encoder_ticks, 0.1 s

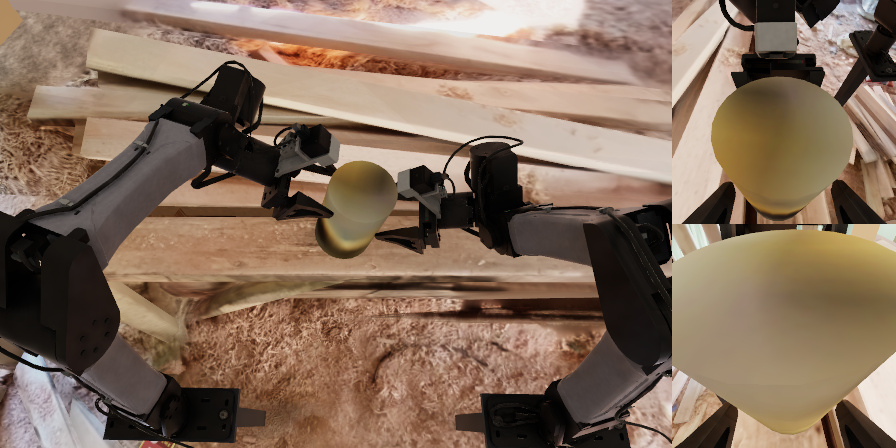R joints 17 104 43 24 -65 -34, 309 -42 98, 6 97 -25, 100 -7 -2, 73. L joints -20 102 81 -50 54 65, 314 47 172, -10 -82 -57, -100 9 5, 72. Camera -8 -5 763, 41 6 -91, 2 -100 -5
2237,3233,2538,2318,1303,1659,73,1824,3209,2967,1481,2662,2782,72

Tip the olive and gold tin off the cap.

2200,3204,2531,2247,1288,1601,73,1761,3202,2984,1560,2629,2672,72
